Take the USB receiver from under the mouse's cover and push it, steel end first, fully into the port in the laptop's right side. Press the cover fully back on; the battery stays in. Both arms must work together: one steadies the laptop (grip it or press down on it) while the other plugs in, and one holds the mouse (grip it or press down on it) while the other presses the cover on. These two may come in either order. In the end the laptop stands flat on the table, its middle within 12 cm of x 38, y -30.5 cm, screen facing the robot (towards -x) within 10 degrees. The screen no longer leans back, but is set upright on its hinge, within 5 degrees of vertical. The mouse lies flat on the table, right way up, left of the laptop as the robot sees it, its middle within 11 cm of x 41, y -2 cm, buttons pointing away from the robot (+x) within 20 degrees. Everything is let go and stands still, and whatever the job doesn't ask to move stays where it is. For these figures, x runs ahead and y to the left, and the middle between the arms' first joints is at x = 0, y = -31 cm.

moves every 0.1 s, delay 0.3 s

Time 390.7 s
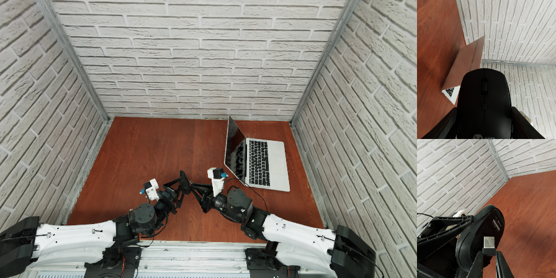C550 R490662333418512555553553566013 L482663336554506584498400509058

R486487493501497503500 L502498499
R487488492501496503500 L503498498
R489488492501495503500 L503498498
R490488491502494503500 L504498498
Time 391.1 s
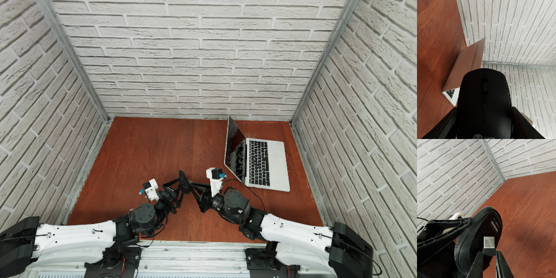C550 R489662334420513559556552564013 L481663337552506585498400509058

R490488491502494503500 L504498498
R490488491501494503500 L504498498
R490489490501494503500 L504499498
R490489491501493503500 L503499498
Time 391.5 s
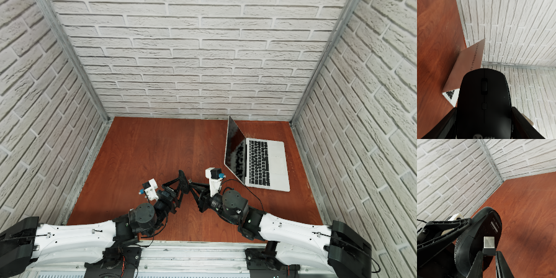C550 R489662334421513560557552563013 L481663337552506585498400509058

R491490491501493503500 L503500498
R499491494501493503500 L504501498
R507492497501493503500 L504501497
R507493497501493503500 L504501498
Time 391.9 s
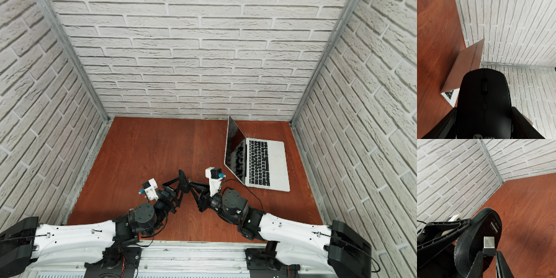C550 R489661335422513561557552563013 L481662337552506585497400508058

R511496499501495502500 L502503498
R514503501500497499500 L499506500
R516507503 L497507501499498502500
R515511502499499497500 L495506503499497502500
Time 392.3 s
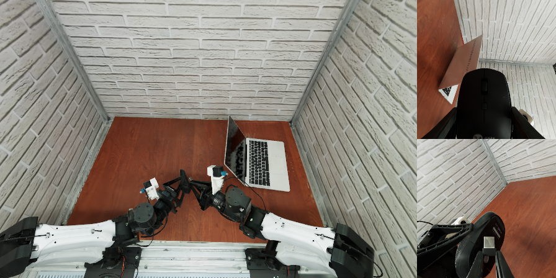C550 R490658335419509558553553566013 L482661336555504583496400508058

R515517504498501496500 L493505504500496502500
R516522507497503494500 L492503505500495501500
R519524510497504494500 L493502504500496500500
R520524511497505494500 L493503503500496501500
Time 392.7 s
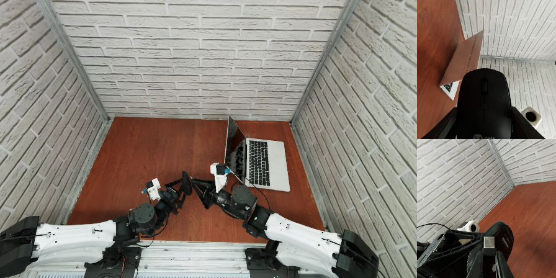C550 R491654334415504553546554570013 L484662335557505582497400509058

R520525510497505493500 L495503502
R518525509497505493500 L496503501
R515524508497505493500 L497502501
R513525507496505493500
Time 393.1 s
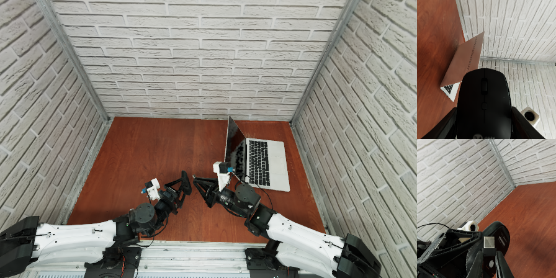C550 R493654335415504552545554571013 L483662336556506583497400509058

R512525507496505493500
R512525507496506493500
R512524508497506494500
R512523508497506494500
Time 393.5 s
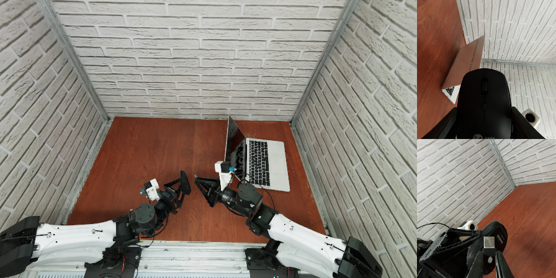C550 R494654335414504551545554571013 L482663336554506584498400509058

R511520507497505495500
R507512505498504496500
R504505503500503498500
R502502502
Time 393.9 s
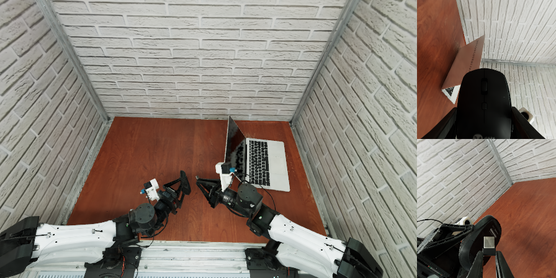C550 R496658336415508552547554569013 L482663336554506584498400509058

hold
hold
hold
R499498500
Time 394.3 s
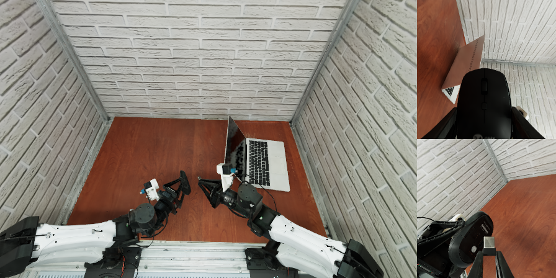C550 R498660336417511554551554567013 L482663336554506584498400509058

R499498500
hold
R499498500
R499498500
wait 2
R511497505501500498500 L484509511498503511500
R523495510502500495500 L467518522497506523500
R533494513503500492500 L453527530495508533500
R533494510502498490500 L456537527493513540500
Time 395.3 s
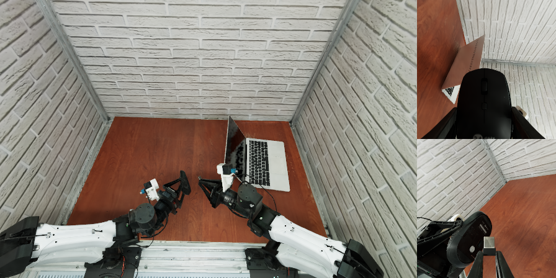C550 R498660337417511555552553567013 L482663336555507583499400509058

R529495506502495489500 L464544522489518544500
R528497505501494488500 L467539520489521543500
R528499504500493488500 L467535519490522541500
R528498503500493488500 L467533519491523540500
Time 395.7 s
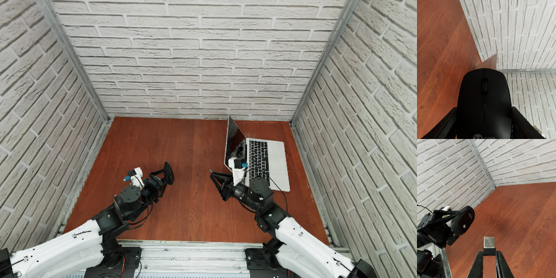C550 R510658344422513562559547565013 L463668349547523585524404512058

R527496502501492489500 L465530521492522539500
R527497502501492489500 L462526523493521539500
R527498503500492489500 L459522527495520539500
R527498503500492490500 L456522530496519539500
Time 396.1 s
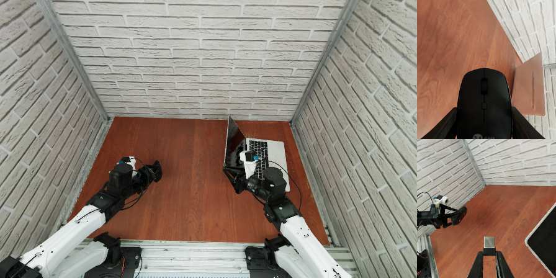C550 R522656349426520564566539565013 L447681358540554574563425521058

R526497502501492490500 L453524531496518540500
R526497502501493491500 L449524532496517541500
R526496502501493491500 L451523531496514538500
R527495503501493491500 L453521530497512535500
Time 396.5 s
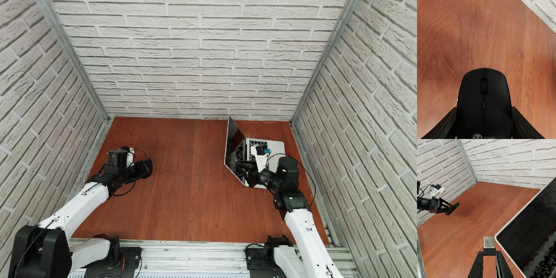C550 R534655355429527565570530565013 L433689367527573563588455514058

R527495504501493491500 L467518522499509525500
R527496503501493492500 L478516515500506516500
R526496503501494493500 L487513512502503509500
R526496503501494493500 L491515511503501505500
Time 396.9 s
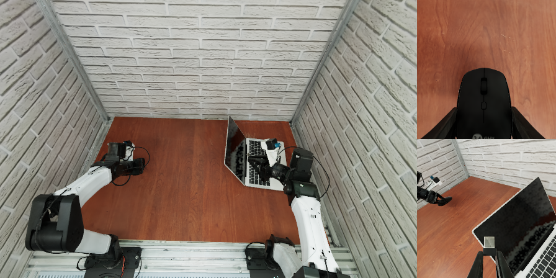C550 R546654359432533566573519565013 L420699375509583555599488503058

R526494503501494493500 L493519508502499503500
R526493504501495493500 L494523506
R526494504501495494500 L494522507
R526494504500496495500 L494521508
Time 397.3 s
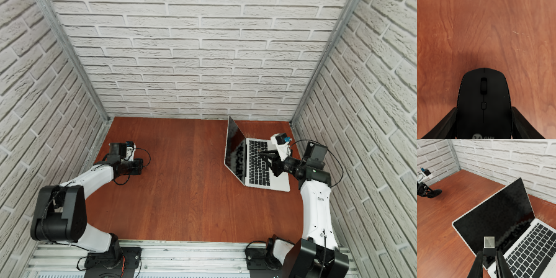C550 R558653364436539567575509566013 L417703378504583555600497498058

R515496499499496498500 L494513507
R503497495499496501500 L494507507
R493498491498496503500 L495502506
R492496492498496505500 L495502506
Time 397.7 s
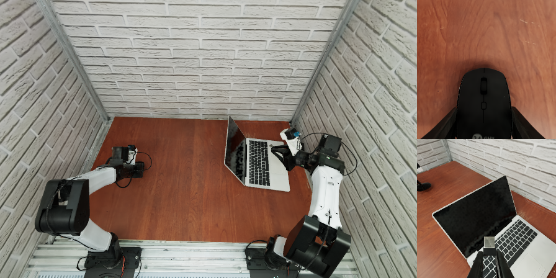C550 R570652369441544568575499566013 L417710378503584554600497498058

R493495493498497505500 L495503504501499501531
R493495494498498506500 L495504503500499501531
R495495495498498505500 L496504502500499501519
R496496497498499504500 L498504499
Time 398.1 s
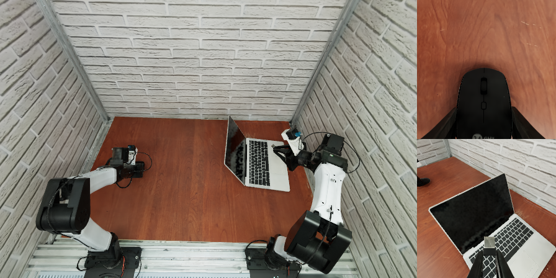C550 R571652368441545567573496568013 L417710379503583556600498498063

R498497498499499503500 L499503499
L499502499
L500502498
L500501498
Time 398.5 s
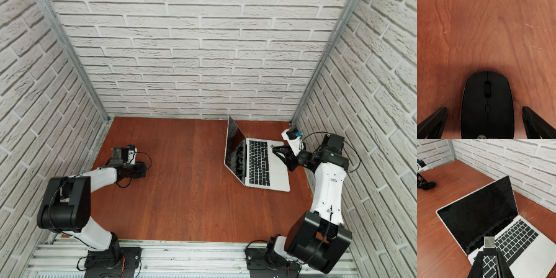C550 R569651367438544565572500569013 L416711380502582557600498499087

hold
hold
hold
hold
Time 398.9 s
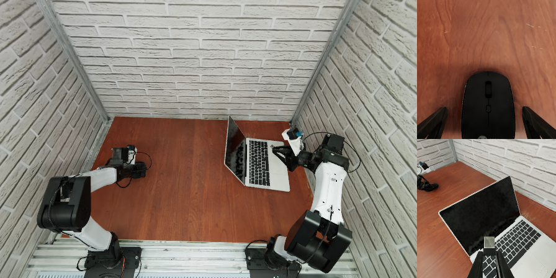C550 R569651367437543564572502570013 L415711380502582557600499499087

L500487499
L500473499
L507461499501500499500
L513451501505499498500
L536458495510498495500
L556471487512497491500
L571482481514496488494
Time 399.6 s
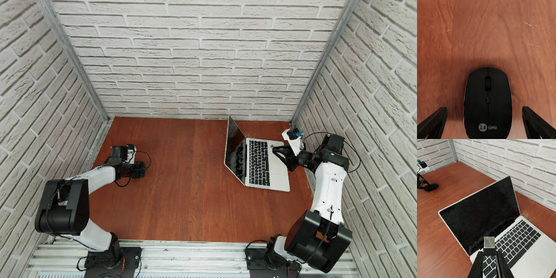C550 R569651367437543564572501570013 L416706378502583555600499499087

L572486482516493486494
L570481488519490485492
L569475493522488483495
L568472495524487482493
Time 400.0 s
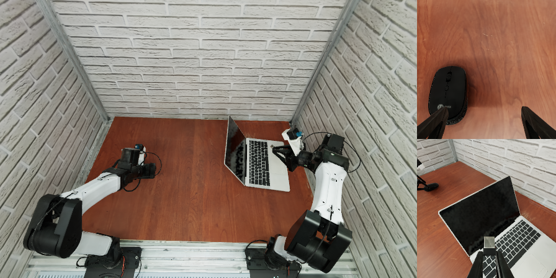C550 R569651367437543564572501570013 L434700373508578563600494495084

L567471495524486481500
L567475494523486481494
L567477493522486481500
L568474494523486480494
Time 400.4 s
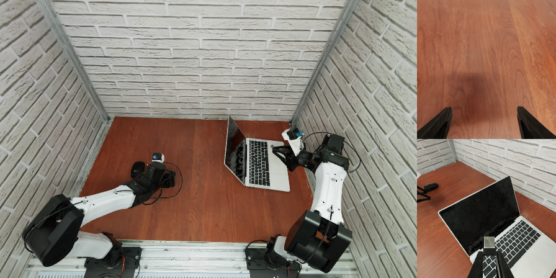C550 R569651367437543564572501570013 L459697366516565574598484493075

L571467496524486478500
L572464495524486477494
L572465492523487477500
L571468489522488478494
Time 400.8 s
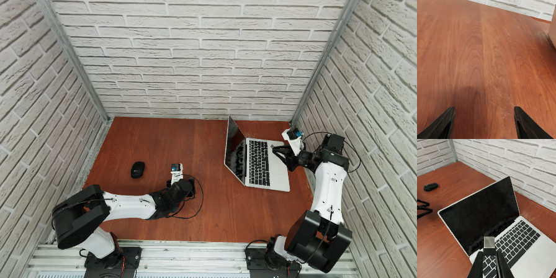C550 R569651367437543565572501570013 L483697359519550585597475493068

L570470487522489479500
L562473488520490481494
L554475488517491483500
L538477491513492486500
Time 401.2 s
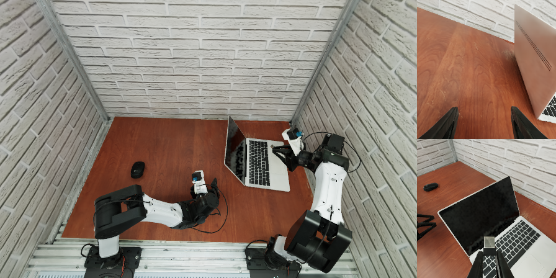C550 R569651367437543565572501570013 L508693355520528594592461492060

L528480493510494489500
L514484496507496493500
L507490497504497496500
L503493497502498498500
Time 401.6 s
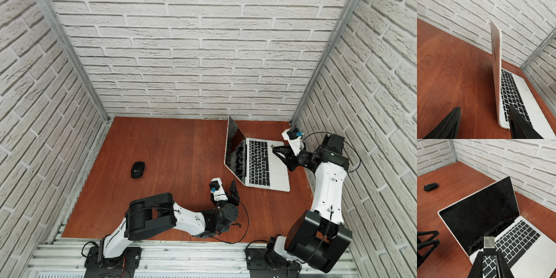C550 R569651367437543565572501570013 L526689352518510598586450490056

L504495497
L505497497
L506497496
L505498497
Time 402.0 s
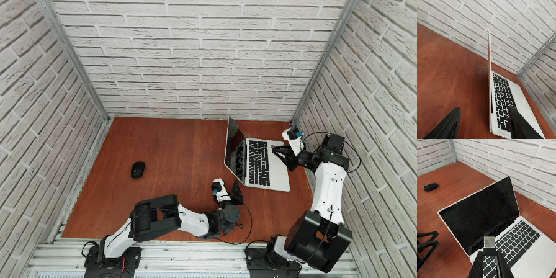C550 R569651367437543565572501570013 L528686352514505599584447490056

L503501497
L501502499
hold
hold
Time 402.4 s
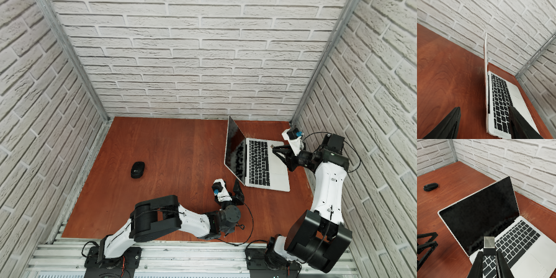C550 R569651367437543565572501570013 L529685351514504599584446490056

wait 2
L502500511500500500495
L503500521500500500495
L505500530500501500492
L503502536500501501494
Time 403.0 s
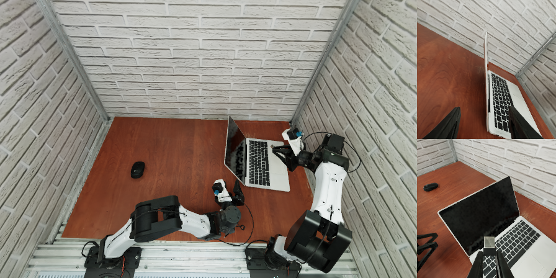C550 R569651367437543565572501570013 L529686351514504599584446490055

L503503535500502502492
L505503528500502503494
L506504522499503503500
L506503514499503502500
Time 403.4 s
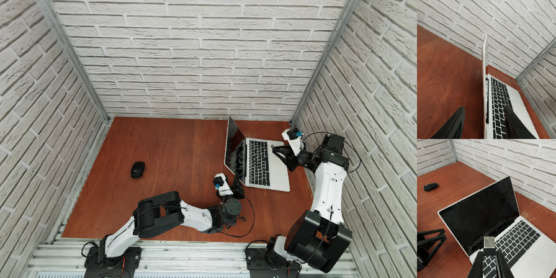C550 R569651367437543565572501570013 L530685359513503599583445491045

L504504512499503502495
L503504512499502502495
L503505513499502502500
L502504514
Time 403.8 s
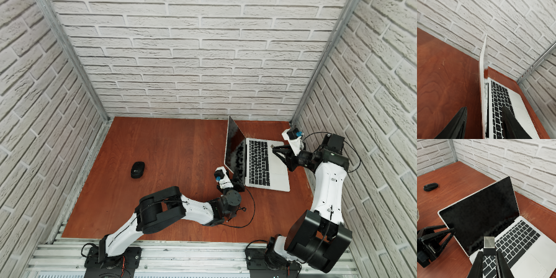C550 R569651367437543565572501570013 L531685365513503599583445491040

L501504513
L502504513
L502504511
L502504508
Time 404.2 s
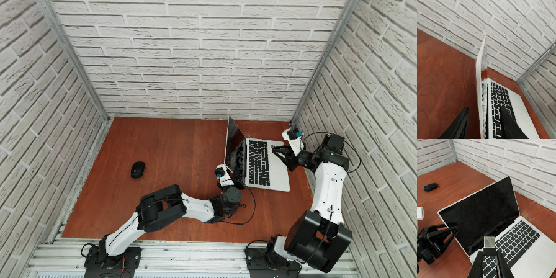C550 R569651367437543565572501570013 L532685368514503599583445490036

L500504506
L500504504499501502464
L500503504499501502464
L500503504499501502485
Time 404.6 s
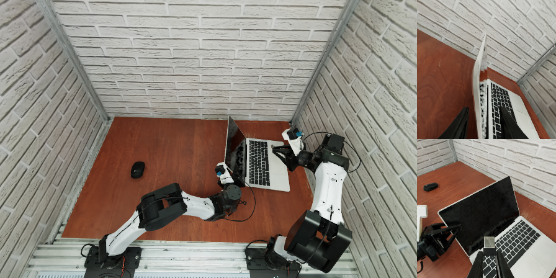C550 R569651367437543565572501570013 L532685370514503599583445490036

L500503504
L500503504
L500503504
L500503504
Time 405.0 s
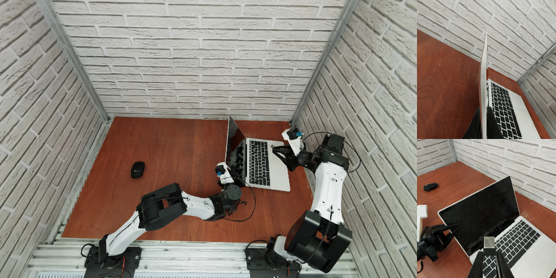C550 R569651367437543565572501570013 L532685370514504599583445490005

L500503504
L500503503
L500503502
L500503502
L500503502
L500503501
L500503501
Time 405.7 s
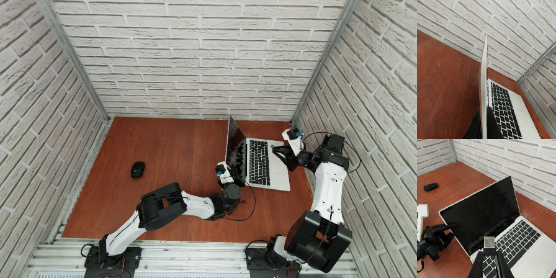C550 R569651367437543565572501570013 L532685371515504599583445490005

L499503500
L500503500
L499503500
L500503500
L499503500
L499502500
L500502500
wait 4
L503499500501500504497
L508496499501500508497
L513493498502500513497
L517491497502500517497
L521492495503500522497
L524491492504500525497
